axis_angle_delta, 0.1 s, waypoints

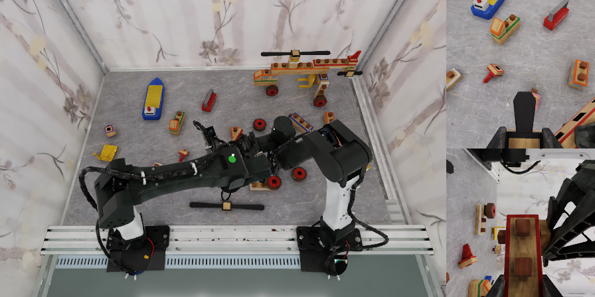R 241 11 144, -29 96 0, -3 -1 100, 31. L 215 63 178, 68 30 -66, 39 -92 -2, 30. Camera -127 9 879, 47 2 -88, 1 -100 -2

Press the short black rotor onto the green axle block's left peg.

right position: 0.0 0.0 0.4; rotation: 0.73 -0.50 -0.47 0.4; gripper: 0.0
left position: -0.3 0.1 -1.5; rotation: -0.60 0.80 -0.04 4.6; gripper: 0.0
